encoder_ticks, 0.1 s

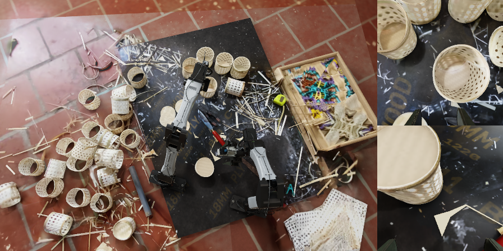R joints 21 95 60 -57 -44 -91, 210 -23 100, -28 64 -72, 93 37 -3, 83. L joints -2 128 129 -61 1 -1, 545 204 183, 50 -3 -87, -4 -100 1, 34. Camera -30 97 1423, 25 8 -96, 29 -96 0
2292,3128,2735,1396,1548,1018,83,2021,3503,3513,1353,2057,2041,34

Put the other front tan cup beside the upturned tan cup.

2282,3199,2763,1405,1441,977,82,2025,3519,3484,1384,2053,2053,34
